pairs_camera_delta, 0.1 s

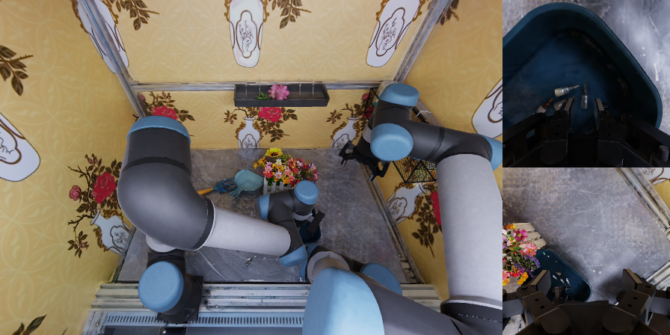R 361 14 712, 3 65 76, 74 50 -45, 85. L 177 257 870, 1 64 77, -62 61 -49, 25. Camera 880, -2 -64 -77

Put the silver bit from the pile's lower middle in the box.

L: position x=-1 y=-14 z=-16 rotation rx=+0.0 ry=+0.1 rz=-0.1 grip=+1
